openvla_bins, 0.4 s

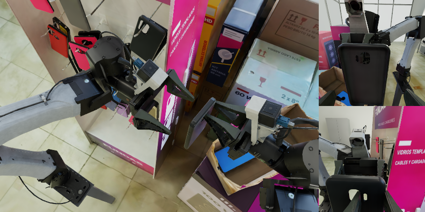R 107 10 476, -81 -56 19, 59 -73 35, 32. L 39 16 504, 82 52 -25, -57 73 -37, 91. Camera 809, 0 -44 -90

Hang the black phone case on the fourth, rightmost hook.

128 128 128 129 128 128 77 144 132 129 125 143 135 254
